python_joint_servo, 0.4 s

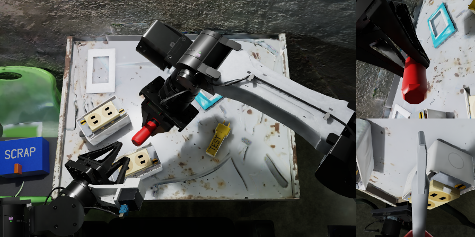R joints 56 135 127 -67 -32 98, 219 73 784, -31 49 -82, -65 -73 -19, 22. L joints -81 62 20 14 -42 39, 160 129 798, 77 -54 -34, -53 -26 -81, 39. Camera -1 -8 1504, 31 4 -95, 1 -100 -3
right.servo_j([0.970, 2.348, 2.216, -1.169, -0.552, 1.706])
right.gripper.move(0.022)
left.servo_j([-1.406, 1.077, 0.341, 0.251, -0.740, 0.679])
left.gripper.move(0.039)

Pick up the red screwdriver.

right.gripper.move(0.011)
left.servo_j([-1.312, 1.210, 0.362, 0.447, -0.612, 0.737])
left.gripper.move(0.040)
